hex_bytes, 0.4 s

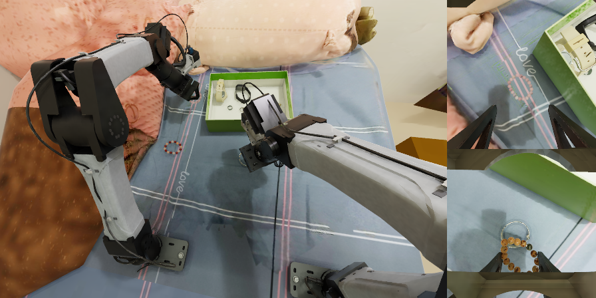R 54 510 220, -15 95 28, 91 2 41, 57. L -170 506 478, 24 93 28, 78 -1 -62, 81. Camera 565, -8 90 43, 100 8 0

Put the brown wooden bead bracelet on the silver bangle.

8008008007EB7FF80A6FC7FF7FA801800800800206
